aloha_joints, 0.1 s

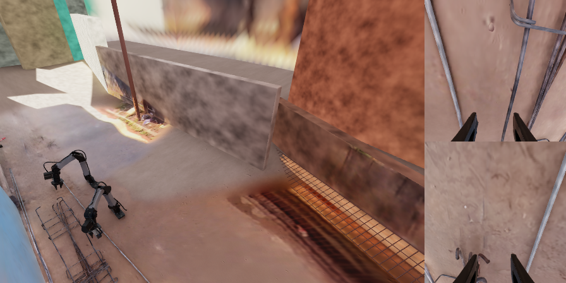R joints -9 87 67 -58 -3 77, 304 -348 124, 22 2 -98, -97 -7 -22, 37. L joints 39 97 77 -63 6 -55, 272 506 118, 17 1 -98, 98 5 18, 42. Camera 371 1959 1760, -62 -56 -54, -67 74 0
[0.676, 1.688, 1.350, -1.093, 0.104, -0.953, 0.45, -0.151, 1.515, 1.161, -1.005, -0.052, 1.352, 0.40]

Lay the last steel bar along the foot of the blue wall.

[0.770, 1.621, 1.198, -1.126, 0.034, -0.853, 0.45, -0.109, 1.416, 0.985, -1.089, -0.010, 1.430, 0.41]
